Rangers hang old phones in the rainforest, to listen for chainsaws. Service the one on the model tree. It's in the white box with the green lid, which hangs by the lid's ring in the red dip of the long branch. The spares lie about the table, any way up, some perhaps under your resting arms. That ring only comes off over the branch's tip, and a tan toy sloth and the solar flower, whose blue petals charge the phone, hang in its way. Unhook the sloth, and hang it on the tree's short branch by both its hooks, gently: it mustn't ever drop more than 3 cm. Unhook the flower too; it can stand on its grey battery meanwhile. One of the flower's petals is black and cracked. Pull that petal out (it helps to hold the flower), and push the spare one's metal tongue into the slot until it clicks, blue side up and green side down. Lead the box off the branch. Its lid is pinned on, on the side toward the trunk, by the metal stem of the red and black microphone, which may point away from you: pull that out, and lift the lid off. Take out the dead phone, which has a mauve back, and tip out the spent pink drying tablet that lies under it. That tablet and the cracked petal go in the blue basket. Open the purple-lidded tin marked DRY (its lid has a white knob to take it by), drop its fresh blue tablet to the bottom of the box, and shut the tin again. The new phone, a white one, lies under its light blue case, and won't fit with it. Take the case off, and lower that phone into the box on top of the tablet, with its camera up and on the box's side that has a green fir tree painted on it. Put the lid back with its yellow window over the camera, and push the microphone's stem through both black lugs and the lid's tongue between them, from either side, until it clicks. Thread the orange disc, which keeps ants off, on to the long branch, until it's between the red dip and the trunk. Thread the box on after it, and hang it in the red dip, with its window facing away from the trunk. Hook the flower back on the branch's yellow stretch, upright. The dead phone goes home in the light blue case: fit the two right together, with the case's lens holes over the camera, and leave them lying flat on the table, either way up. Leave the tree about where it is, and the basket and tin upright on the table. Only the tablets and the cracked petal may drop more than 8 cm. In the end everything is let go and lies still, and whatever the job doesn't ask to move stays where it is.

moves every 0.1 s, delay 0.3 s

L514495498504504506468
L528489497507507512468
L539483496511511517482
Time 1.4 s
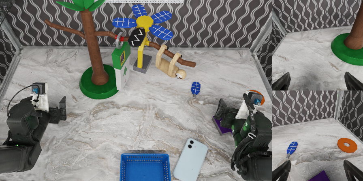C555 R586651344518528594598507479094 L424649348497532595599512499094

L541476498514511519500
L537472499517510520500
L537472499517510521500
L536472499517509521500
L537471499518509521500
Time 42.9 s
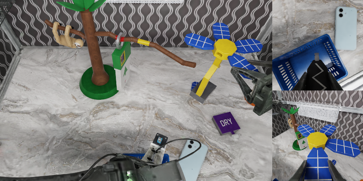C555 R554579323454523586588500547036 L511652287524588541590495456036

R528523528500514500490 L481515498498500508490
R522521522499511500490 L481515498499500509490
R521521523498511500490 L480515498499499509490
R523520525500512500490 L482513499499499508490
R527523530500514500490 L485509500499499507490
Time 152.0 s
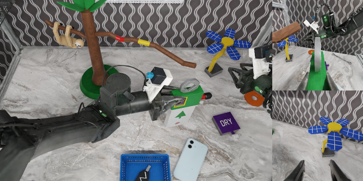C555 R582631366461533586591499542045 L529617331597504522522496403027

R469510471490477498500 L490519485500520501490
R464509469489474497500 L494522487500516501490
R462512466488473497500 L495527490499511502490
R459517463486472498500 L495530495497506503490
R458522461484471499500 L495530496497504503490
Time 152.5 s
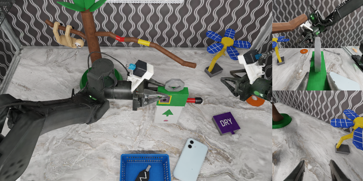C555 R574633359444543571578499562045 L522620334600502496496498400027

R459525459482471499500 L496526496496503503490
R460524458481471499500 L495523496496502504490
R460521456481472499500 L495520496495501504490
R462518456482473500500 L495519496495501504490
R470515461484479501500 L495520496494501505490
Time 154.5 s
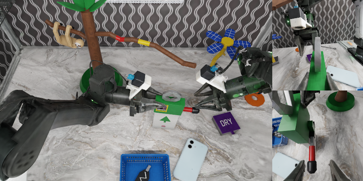C555 R546639338422563503514512598045 L521628332599503489488504401027

R495509483489498500500 L499504498
R496508485489498500500 L500504498
R497506487491499500500 L500504499
R499504491494499500500 L500504499
R499501494497500500500 L500504499
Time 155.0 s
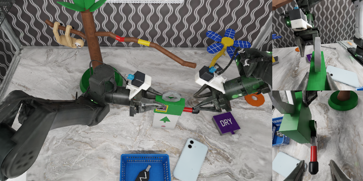C555 R545640336423563500512515598045 L521628331599504488488503401027

R500500497 L500504500
L500504500
L500504500
L500504500
L500504500
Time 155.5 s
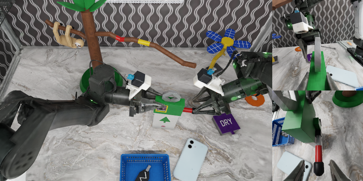C555 R545641334423563495511522597045 L521628331599504488488503401027

L500504500
L500504500
L500504500
L500504502
L500504504
L500503506498500500490
L500502508
L500502508
L500502507
L500502507
L500502507
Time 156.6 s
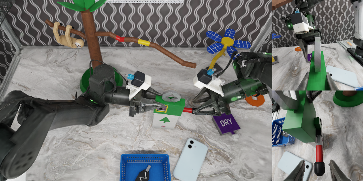C555 R545641333423563495511522597045 L521628331599504488488502401027

L500502507
L500502507
L500502505
L500502503
hold
hold
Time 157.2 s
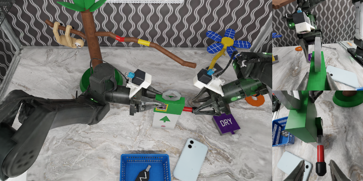C555 R545641334423563495511522597045 L521628333599504489489501401027

hold
hold
hold
R494505503500499499495
R489509506499499498495
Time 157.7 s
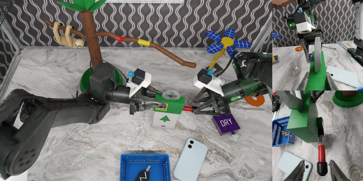C555 R545641334423563495511522597045 L521628333599503488488501401027

R487511507
R487514506
R490516505
R491517503
R492515502
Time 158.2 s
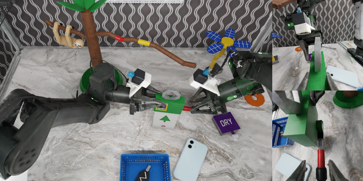C555 R542642334423564495510520597041 L521628333599503488488501401027

R492514503
R492513503
R492514502
R493513501
R495511502
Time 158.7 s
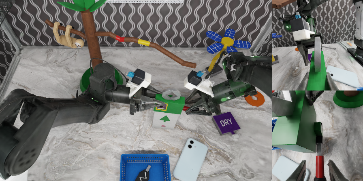C555 R539645335423564495511521597041 L521628333599503488488501401027

R497508502
R498508502
R498508501
R498507501
R498507500
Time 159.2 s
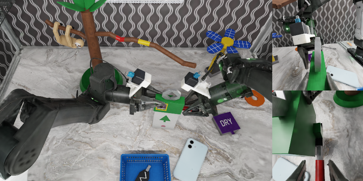C555 R537646335423564495511521597041 L521628333599503488488501401027

R499505500
R500502500
hold
hold
hold
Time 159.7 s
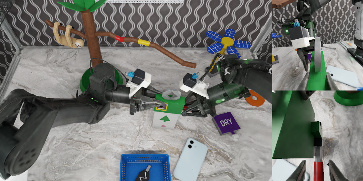C555 R537648335424564494511523597041 L521628333599503488488501401027

R500500500500500500460
R500500500500500500460
R500500500500500500481
R500500500500500500482
R500500500500500500482
R500500500500500500482
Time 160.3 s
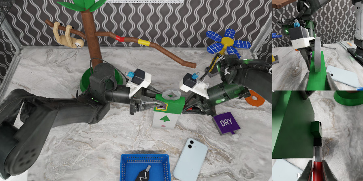C555 R537648335424564494511523597018 L521628333599503488488501401027

R504500500
R507500500
R513500500
R518499498
R527499497
R533499496
R536498496
R535497497
R532502506503502498490
R529507515505504497490
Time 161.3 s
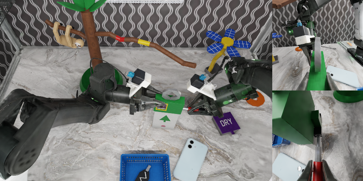C555 R543649334423564494511523597018 L521628333599503488488501401027

R518514529507508495490
R507518539509511495490
R500519545510513495490
R499515537508512496490
R496518538507512496490
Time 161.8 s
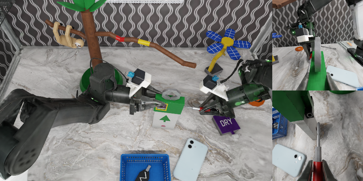C555 R553652337425566499517521596018 L521628333599503488488501401027

R496519541508514496490
R496522546509515496490
R497516539508513497490
R498516542509513497490
R499515542509513496490
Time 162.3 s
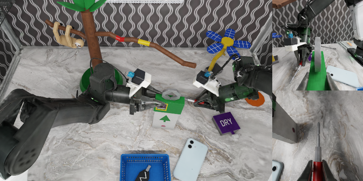C555 R552660350430570514532513594018 L521628333599503488488501401027

R498515541509513496490
R499515531508510497490
R501512523507507498490
R503511518507504499490 L500496500
R503510515506503500490 L500493500
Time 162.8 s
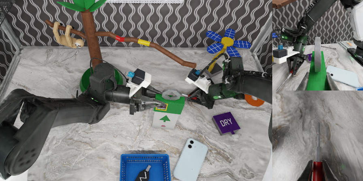C555 R550669361436572527545506589018 L521628333599503488488501401027

R502506512506502500490 L500492500
R502501510505501500490 L500488500
R502500508504501500490 L500485500
R502500507503501500490 L500483499
R502500506 L500480499
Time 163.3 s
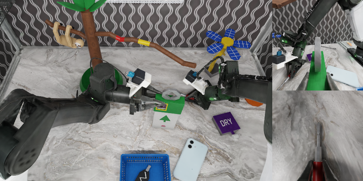C555 R550674364438571532549503587018 L521628333599504488488501401027

R502500506 L499477499
R502500505 L499475499503501498490
R501500503 L499476498503501498490
R501500502 L499477498504501497490
L499477498504501497490
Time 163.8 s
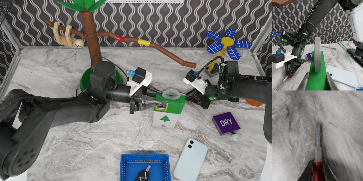C555 R550674365438571534549502587018 L521628333599505488488498401027

L499477498504501497490
L499477498505501497490
L499477498505501497490
L499478498505501497490
L499478498506501496490
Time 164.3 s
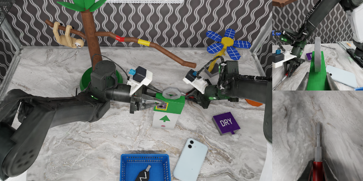C555 R550674366438570535549501587018 L521628333599506488488496401027

L500479499506501496490
L500479499507501496490
L500479499507501496490
L500480499507501495490
L501483499507501496490
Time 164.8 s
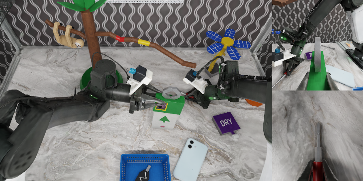C555 R550674366438570535549501587018 L521628333599507488489494401027

L501489500506501497490
L501495501504500498490
L501498501
hold
hold
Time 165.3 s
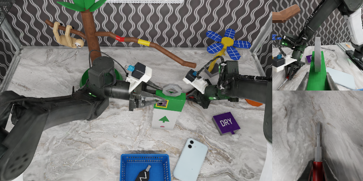C555 R550674366438570535549501587018 L520623333599504487488499401027

L501503500
L501503500
L501503500
L501503501
L501503500
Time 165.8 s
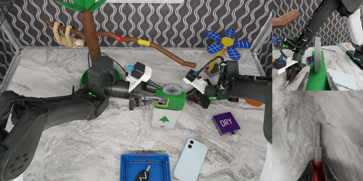C555 R550674366438570535549501587018 L520622333599503488488501401027

L501503500
L500503500
L500503500
L500503500
L500503500
R500500500500500500518 L500503500
R500500499500500500518 L500503500
R500500500500500500516 L500503499
L500503500
L500503500
L500503500
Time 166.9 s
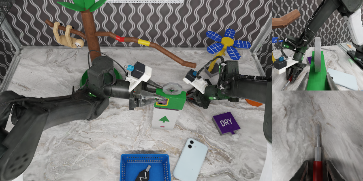C555 R550674366438570535550501587034 L520622333599503488488502401027

R504487497 L499494499
R507473494 L499485498
R513461486498501498500 L499471498
R520448480498503497500 L499457497
R525444477500506494500 L499448499
R527450471500508493500 L499448499
R526462465497508492500 L499455499
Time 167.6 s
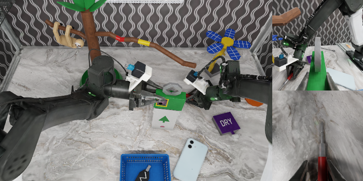C555 R552672363439572531550505587035 L520621333599505488488498401027

R519477473496506494500 L499471499
R520478474496507494500 L499475499
R521476472496508493500 L499475498
R525471465496510492500 L499469498
R520471476498508494500 L499469498
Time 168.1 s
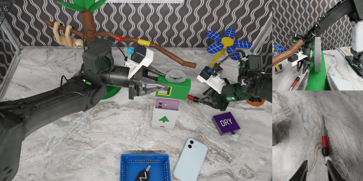C555 R560658353447578534557503582035 L520607333599504488488501401027

R520473476498508494500 L493468490
R520477473496508494500 L487469483
R520478473496508494500 L478475473
R517477475497507495500 L471484466
R512482483499505496500 L474494472
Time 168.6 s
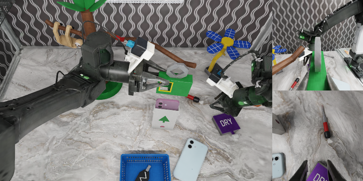C555 R567652343457583534564502577035 L520601332599504488488499401027

R507488489499504498500 L474500474499501501490
R505491493500503499500 L473503473499501502490
R503491496 L476504476499501503490
R503491497 L479505481501502506490
R503490498 L482509487502502509490
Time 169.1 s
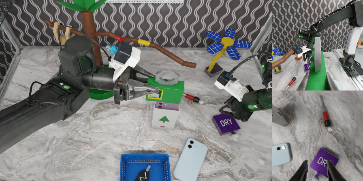C555 R572647337463587533568502573035 L511596322599504489489501401027

R503490498 L482517489500502512490
R502490499 L481517489500502513490
R501493500 L482514489501502513490
R500498500 L482514489502502514490
L482515490502502514490
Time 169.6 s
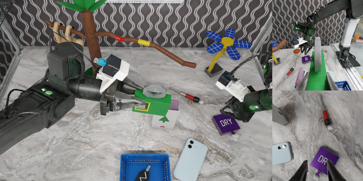C555 R572646336464587533569501572035 L504600316599513490489501401027

L482516490501501515490
L478524489501501519490
L474531488500501524490
L470536487500501527490
L468540487500501529490
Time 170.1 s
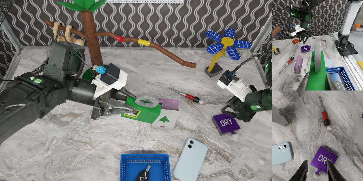C555 R573645336464587534570501572035 L499606313595530490488504401027

L467544486499500530490
L467543487499500530490
L467541487499500530490
L468539486499500530490
L467539485499500531490
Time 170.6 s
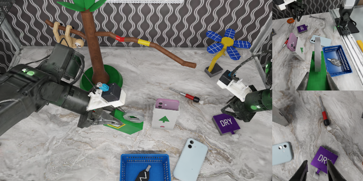C555 R573645336464587534570501572035 L490618310580559493487506401027

L467540483499500531490
L465541481499500531490
L464541481499499531490
L463538482500499531490
L463536483501499531490
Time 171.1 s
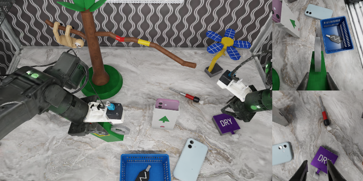C555 R573645336464587534570501572035 L479632308554584497485506401027

L463535483501498531490
L463533484501497529490
L471523488500496522490
L474519491500496519490
L477516492500496517490
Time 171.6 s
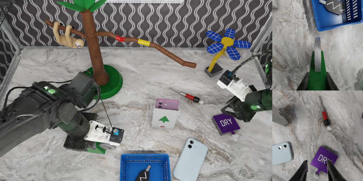C555 R573645336464587534570501572035 L469646303521598500481504402027

L480516490499496515490
L484516490497496511490
L488516492497496508490
L491517492496497506490
L492518492495497505490
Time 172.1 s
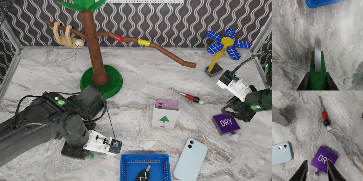C555 R573645336464587534570501572035 L463652302502600505480505402027

L493516491495497504490
L494516491495497504490
L493516491495497504490
L493516491495497504490
L493513491494497504490
